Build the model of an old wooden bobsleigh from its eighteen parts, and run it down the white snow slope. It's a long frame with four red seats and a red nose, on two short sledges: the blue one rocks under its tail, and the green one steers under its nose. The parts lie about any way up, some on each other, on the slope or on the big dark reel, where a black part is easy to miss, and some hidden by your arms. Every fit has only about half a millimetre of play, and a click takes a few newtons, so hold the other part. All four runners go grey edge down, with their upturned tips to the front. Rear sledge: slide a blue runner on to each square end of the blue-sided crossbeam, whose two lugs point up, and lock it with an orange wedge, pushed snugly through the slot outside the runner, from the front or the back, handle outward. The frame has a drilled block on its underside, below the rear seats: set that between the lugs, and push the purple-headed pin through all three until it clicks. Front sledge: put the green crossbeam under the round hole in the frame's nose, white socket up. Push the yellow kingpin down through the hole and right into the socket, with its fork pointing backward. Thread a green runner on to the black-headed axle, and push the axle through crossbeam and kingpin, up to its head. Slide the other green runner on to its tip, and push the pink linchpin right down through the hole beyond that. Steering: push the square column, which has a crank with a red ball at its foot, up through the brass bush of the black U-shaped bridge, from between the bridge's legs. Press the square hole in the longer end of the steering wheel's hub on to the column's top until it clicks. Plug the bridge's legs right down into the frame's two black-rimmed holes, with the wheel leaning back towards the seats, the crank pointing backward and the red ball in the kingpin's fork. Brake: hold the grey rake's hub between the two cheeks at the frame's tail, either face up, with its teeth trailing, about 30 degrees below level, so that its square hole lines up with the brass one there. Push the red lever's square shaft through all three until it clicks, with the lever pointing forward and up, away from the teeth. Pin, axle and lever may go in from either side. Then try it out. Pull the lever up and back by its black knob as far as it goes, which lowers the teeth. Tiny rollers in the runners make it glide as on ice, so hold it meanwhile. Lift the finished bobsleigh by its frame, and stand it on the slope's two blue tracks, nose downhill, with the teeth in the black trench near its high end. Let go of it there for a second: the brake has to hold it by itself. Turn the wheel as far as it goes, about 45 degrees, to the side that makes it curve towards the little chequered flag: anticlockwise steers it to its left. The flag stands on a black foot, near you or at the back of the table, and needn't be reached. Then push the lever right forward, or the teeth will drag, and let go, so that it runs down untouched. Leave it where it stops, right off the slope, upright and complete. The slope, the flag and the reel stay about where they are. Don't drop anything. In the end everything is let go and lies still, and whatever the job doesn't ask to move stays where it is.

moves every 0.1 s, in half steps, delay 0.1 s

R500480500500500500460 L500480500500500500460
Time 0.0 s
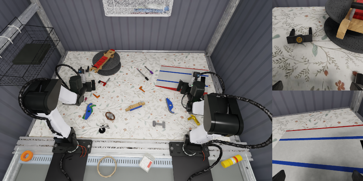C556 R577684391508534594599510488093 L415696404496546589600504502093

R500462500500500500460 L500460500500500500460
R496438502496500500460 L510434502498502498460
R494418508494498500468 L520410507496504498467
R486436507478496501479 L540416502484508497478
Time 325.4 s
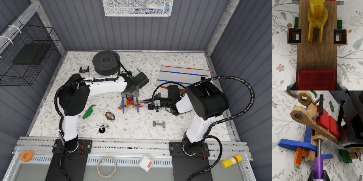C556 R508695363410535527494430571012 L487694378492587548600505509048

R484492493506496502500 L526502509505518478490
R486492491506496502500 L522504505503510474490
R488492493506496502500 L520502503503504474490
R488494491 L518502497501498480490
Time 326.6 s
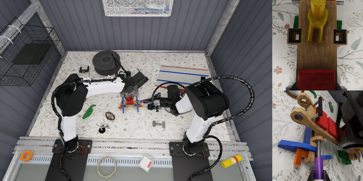C556 R508695363410534527494429570013 L487694378496587549600500508048

R488496491 L522498499502504494490
R488496491 L522498499502504494490
R488496491 L522498499502504494490
R488496491 L522498499502504494490
R488496491 L522498499502504494490
R488496491 L522498499502504494490
R488496491 L522498499502504494490
R488496491 L522498499502504494490
R494496492502500500500 L518498499502504496490
R500496494 L512498501502502498490
R504496494500502500500 L510498502
R506496494 L508498502502500498490
R510496496498504500500 L504498502502500500490
R510496496 L504498502
R508496496 L502498504
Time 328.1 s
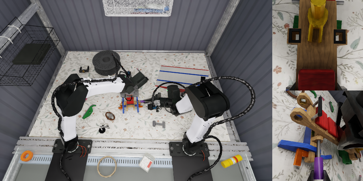C556 R508695363410535527494430571013 L487694378496587549600500508048

R506496496 L502498504
R504496496 L502498504
R504496498 L500498504
R504496498 L500498504
R504496498 L500498506
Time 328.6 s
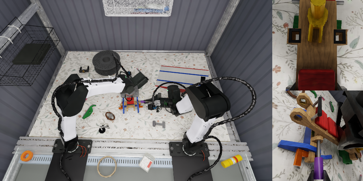C556 R509695362410535527494430571013 L488694378496587549600500508048

R502496500 L498498506
L496500506
L492500506
R500496502 L492498506
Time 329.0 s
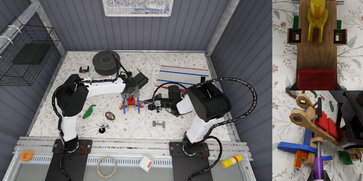C556 R509695362411535528495430572013 L489694378498587549600499507048

L490500506
L490500506
L490500506
L490500504
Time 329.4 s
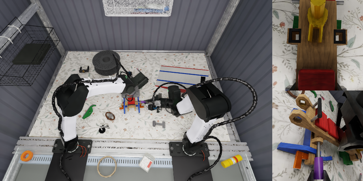C556 R509695362411535528495430571013 L489694378498587549600498507048

L492500504
R494498500 L498500498500498502490
R488498499 L506500494500496500490
R490498500 L506500494
R488498499 L504498494500498504490
R488500499 L500498492498498508490
R486500499 L498498496498500508490
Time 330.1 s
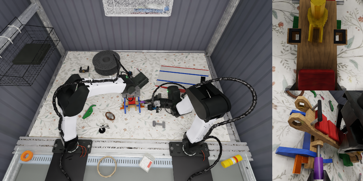C556 R508695362411535529495430571013 L490694378498587549600498508048

R486500499 L494498498498504510490
R488500499500498500500 L490498498500506508490
R488502499 L492500498500508504490
R488502499 L492500498500506500490
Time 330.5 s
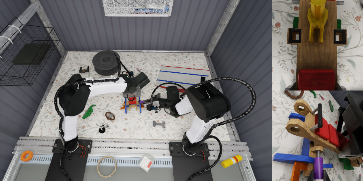C556 R507695362411535529495430571013 L491694378498587549600498506048

R488502499 L492502498500504496490
R488502499 L490502496500502494490
R488500497498494502500 L486500495500498494490
R490502496498494502500 L485500489500494496490
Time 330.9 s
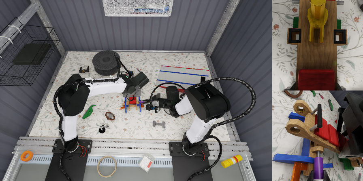C556 R507695362412536530496430571013 L491694379501587549600497505048

R490502496498494502500 L487502487498492500490
R490502496498494502500 L489500486498494504490
R490502496498494502500 L491500488498498506490
R492502494 L493500488
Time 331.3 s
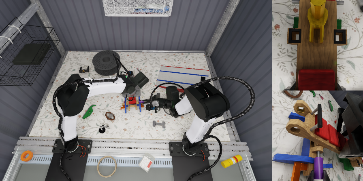C556 R507695362411535530496429571012 L491694379500587550600496506048

R494500496 L495500488
R498500496 L497500488
R498500496 L498500490
R498500496 L500500490
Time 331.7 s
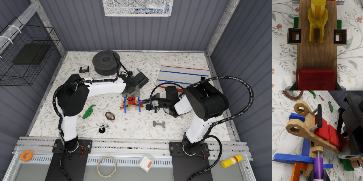C556 R506695362411535529495430571012 L490694378499587549600498506048

L500500490
L500500492
L500500494
L502500494
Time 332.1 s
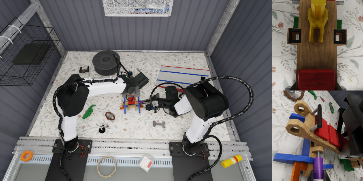C556 R506695362411535528495430571013 L490694378498587549600498507048

L502500496
L502500496
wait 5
R496500502 L498500500498498498490
R490500500 L492500500
R484500501 L494498498498498502490
R482500501 L498498498498498504490
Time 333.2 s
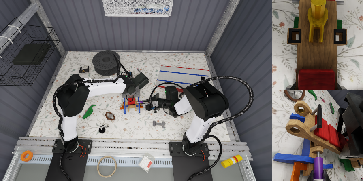C556 R505695361410535527494430571013 L489694377497587549600499507048

R482500503 L500498502500500504490
R482498503 L506498508500504502490
R484498505 L512498509500506496490
R484498507 L517498511502510492490
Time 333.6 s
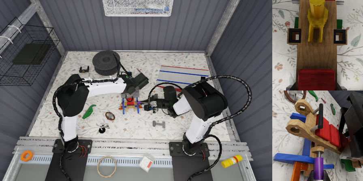C556 R503695361410536526494431572013 L487694377494587548600503507048

R484498507 L519500511501508488490
R484496505 L518502509501508484490
R486496503 L518502507501504482490
R488498503 L518504505501502480490
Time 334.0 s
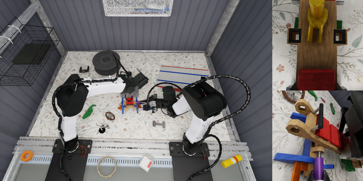C556 R503695361411536527494431572013 L487694377494587549600504506048

R490498502 L520502501499498482490
R492498502 L522502499499496484490
R492498502 L524502499499500488490
R492498502 L526500501498502492490
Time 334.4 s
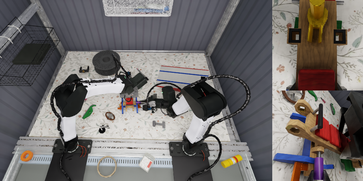C556 R502695361411536527494431572013 L486694377495587549600502507048

R492498502 L524500501498502492490
R492498502 L526500501498502492490
R494498504 L526500503500502490490
R494498504 L526500503500502490490
R494498504 L528500503500502490490
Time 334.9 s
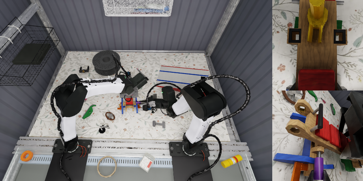C556 R502695361411536527494431572013 L486694377494587549600503507048

R494498504 L526500503500502490490
R494498504 L526500503500502490490
R494498504 L526500503500502490490
R494498504 L526500503500502490490
R494498504 L526500503500502490490
R494498504 L526500503500502490490
R494498504 L526500503500502490490
R494498504 L526500503500502490490
R496498506504502500500 L530500503499500486490
R500498508 L536500502499496482490
R502498508 L534498502499496488490
R502498508 L534498502500496492490
R504498508504504500500 L536498506500502492490
R504498508506504500500 L536498508502506492490
R504498506506504500500 L539498510501510486490
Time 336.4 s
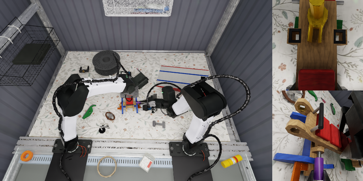C556 R502695361411536527494431572013 L486694377492587548600505508048

R504498506506504500500 L541500510501514482490
R504496508506504500500 L541500510503512478490
R506496508506504500500 L539502510503512472490
R504496506506502500500 L534502506503506470490
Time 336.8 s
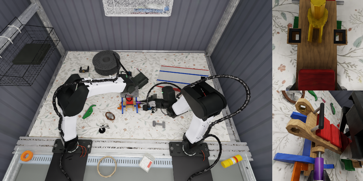C556 R502695361411536527494431572013 L486694377492587548600505507048

R504498506506502500500 L532504505501502468490
R506498506506504500500 L532502503501496474490
R506498508506504500500 L530502499499492476490
R506498508504504500500 L532500501499496482490
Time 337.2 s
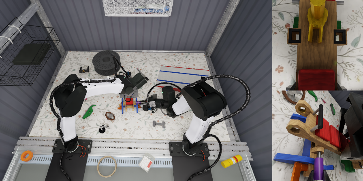C556 R502695361411536527494431572013 L486694377497587550600501505048

R506498506 L534500502499500488490
R506498506 L534498502500502490490
R506500506 L532498503500502490490
R504500506 L532498503499502488490
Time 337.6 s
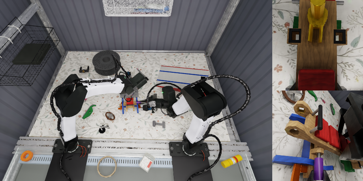C556 R502695361411535527494430571013 L487694377497587549600500507048

R502498506 L530498503499502488490
R502498506 L530498503499502488490
R502498506 L530498503499502488490
R502498506 L530498503499502488490
R502500506 L530498503499502488490
R500498504 L528498503499502488490
R500498504 L528498503499502488490
L528498503499502488490
L528498503499502488490
L528498503499502488490
L528498503499502488490
L530498503499502488490
R498498500 L526498501499498488490
R496498498 L524498501499494486490
R494498498 L524498499500494492490
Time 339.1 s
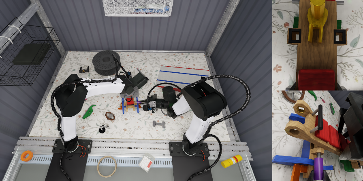C556 R503695361411535528495430571013 L487694377496587549600500507048

R494498498500498500500 L524496499500496498490
R494498498 L520496503498502500490
R494500498 L516496507498508502490
R494500498 L518498507500514494490
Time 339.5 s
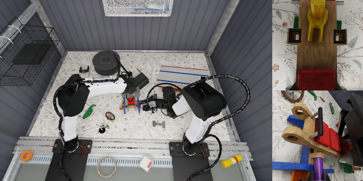C556 R502695361411535529495429570013 L489694377495587549600501508048

R494500498 L522498507500518490490
R492500498 L520500507499516484490
R492500496 L518502503499514478490
R492500494496494502500 L514502499499506474490
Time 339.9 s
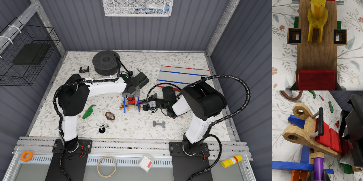C556 R503695362412536530495429570013 L489694379497587550600501506048

R492500494496496502500 L510502498499500474490
R494500494496496502500 L508504494497494480490
R494502494 L507506488493490484490
R496504494 L512506489494494492490
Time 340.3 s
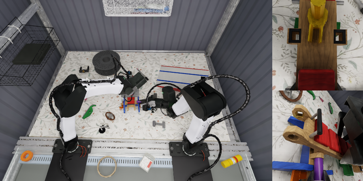C556 R502694362411535530495428569012 L489693379502585552600495504048

R496504494 L516504491492498496490
R496504494 L516504493494500496490
R498502498 L516502495494500496490
L516500495496500494490
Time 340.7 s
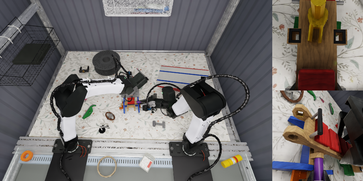C556 R502695362411535529495429570013 L489694378500586551600497505048

R496500498 L516500495496500492490
L516500497498500492490
L516500497498500492490
L516500497498500492490
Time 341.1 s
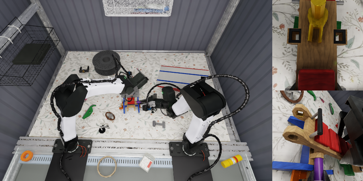C556 R502695362411535529495429570012 L489694378499586550600497505048

L516500497498500492490
L516500497498500492490
L516500497498500492490
L516500499498500492490
L516500499498500492490
L516500499498500492490
L514500497498498492490
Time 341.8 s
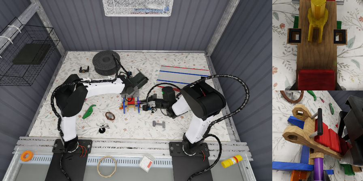C556 R502695362411535529495429571012 L489694378499587550600498506048

L514500497498494494490
R496500498 L514498497498494498490
R496500498498498500500 L514498497498496500490
R496500498 L514498501500500498490
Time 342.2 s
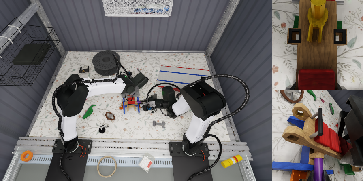C556 R502695362411535529495429571013 L489694378497587549600500507048

R494500498 L514498503500502496490
R494500498 L516498503500506494490
R494500498 L518498505500508492490
R494500496 L518500505501508488490
R492498496 L518500505501508484490
R494500496 L516500503501506482490
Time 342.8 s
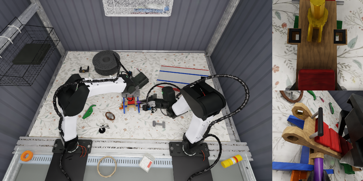C556 R502695362411535529496430571012 L489694378496587549600501507048

R494500496 L514502501501502480490
R494500496 L514500499501500484490
R494498496 L514500495499496486490
R494500496 L516500497500500490490
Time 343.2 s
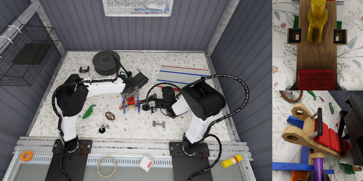C556 R502695362411535529495430571013 L489694378498587549600499507048

R494500496 L518498497500502492490
R494498496 L518498497500502492490
R494498496 L518498497500502492490
R494500496 L518498497500502492490
R494500496 L518498497500502492490
R494500496 L518498497500502492490
R494498496 L518498497500502492490
R494498496 L518498497500502492490
R494498496 L518498497500502492490
R494498496 L518498497500502492490
R494498496 L518498497500502492490
R494500496 L518498497500502492490
R494498496 L518498499500502492490
R494498496 L518498497500502492490
R500500498 L514498497500502494490
R506500502 L508498498500502498490
R508500500 L506498498
R508500500 L504498498500500500490
R508500502 L504500498
R508500502
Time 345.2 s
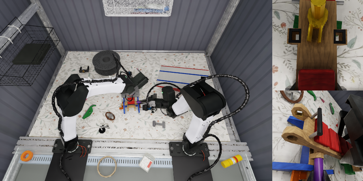C556 R502695362411535528495430571013 L489694378498587549600499507048

R508500502
R506500502
R506500502
R504500500
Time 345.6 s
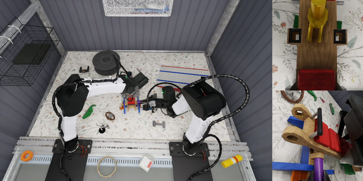C556 R502695362411535528495430571013 L489694378497587549600499508048

hold
hold
hold
hold
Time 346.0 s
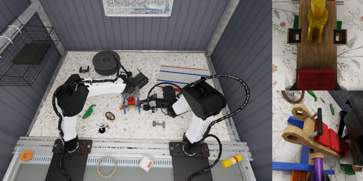C556 R502695362410535527494430571013 L489694378497587549600499508048

hold
hold
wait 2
R502500500500502500514 L500500500500502500523
R502500500500502500509 L500498500500502500523
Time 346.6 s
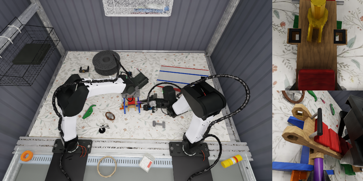C556 R502695362410535527494430571015 L489694377498587549600498507049

L494500502500500502520
R504506496 L473498517506494508500
R504504496 L473498519506492508500
R504504496 L475498517504494506500
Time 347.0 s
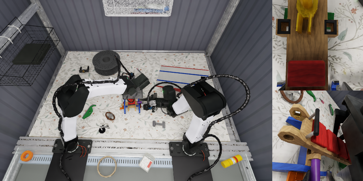C556 R502694362410534527495429571022 L493694375502588547600496504070

R504504498 L477498515504494506500
R504504498 L479498513504494506500
R502504496 L480498509504496506500
R502502494 L480498507504496508500
R502502496 L484498505504496506500
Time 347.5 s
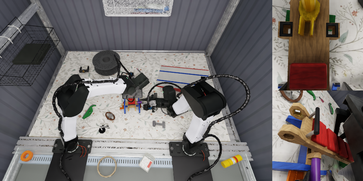C556 R503694362411535528495429570022 L492694376502588547600495504070

R500502496 L486500503502498506500
L488502501
L490502498
L492502496
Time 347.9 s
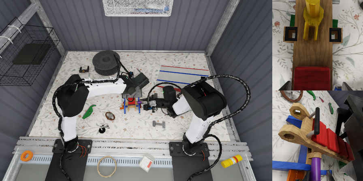C556 R503695362411535529495429571022 L491694377500587549600497505070

L494504494
L494504494
L496502494
L498500496
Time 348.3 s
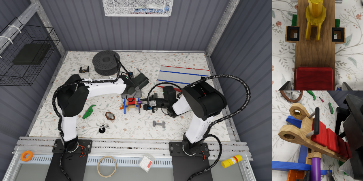C556 R503695362411535529495430571022 L490694377499587549600498506070

hold
hold
hold
R512498495 L502484492
R526494491 L501470482
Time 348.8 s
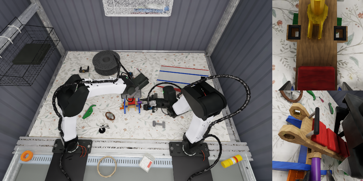C556 R503695362411535529495430571022 L490695377498587548600499506070

R541486486500500498500 L503448472
R551480486 L504432466
R546478498498502498500 L493430482498488494500
R538484506488504497500 L478432503496478492500
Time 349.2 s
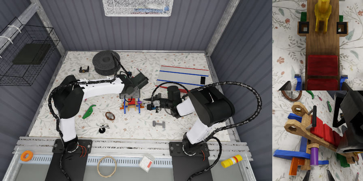C556 R509691361412535531497430571022 L488689373497588548600500505070

R521488521478510497500 L455446528491464488500
R508484538472514497500 L438462541489456488500
R502484536478512499500 L453476530489464488500
R504488542474520499500 L457482526487464487500
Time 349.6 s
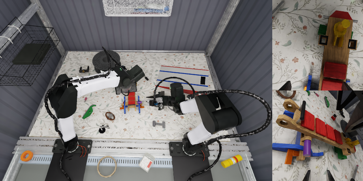C556 R512689364414539532500436577022 L480682378492589545598499521070

R506492546470526497500 L457486528487462483500
R506490542478522499500 L473488519489472482500
R508486550478524499500 L461494526489466482500
R508492550474528499500 L457496526487462483500
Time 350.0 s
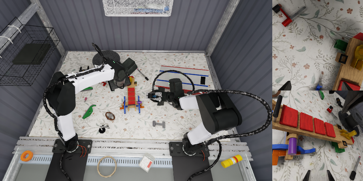C556 R513688369418544536508446584022 L471681383487591539593497538070

R509492558470532499500 L447496530487456481500
R507494562470534499500 L438498535487450479500
R509502558468534499500 L437508529485450481500
R509506556466536500500 L439512523485452481500
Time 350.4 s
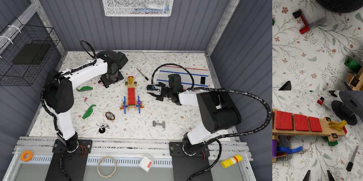C556 R514686376422548541519455587022 L461680387485593533583494555070

R509506556468536499500 L441514521485452479500
R509506556470536501500 L441518519485450479500
R511506556472538501500 L441520517485450479500
R510506554472538501500 L443522515485450481500
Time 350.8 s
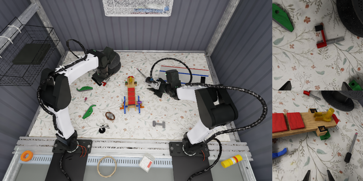C556 R515687384431556546535471589022 L446681392484596524563491577070

R510504554474538501500 L443522513485450481500
R511504556476538503500 L442522511487450479500
R511506556476538503500 L444522509487450479500
R510506554478538503500 L446522506487450477500
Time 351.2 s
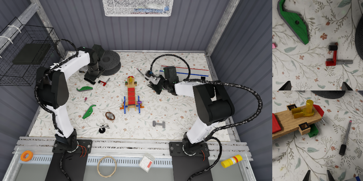C556 R517688390439562550551483584022 L433683394486598516541491591070

R510504554480538503500 L446526500485448477500
R510504554480538503500 L446526500487448477500
R510506554482540503500 L446526498487448479500
R511508556482540503500 L448526496487450479500
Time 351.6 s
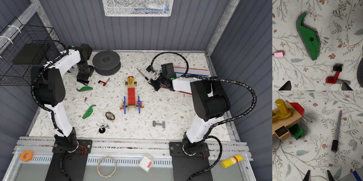C556 R518690397448567553566493575022 L420685394490599509515492599070

R508510552486536503500 L454532494487452479500
R508512550488532503500 L464534494489458480500
R506508538492524502500 L482530495491470482500
R500510534496518500500 L496536494491478484500
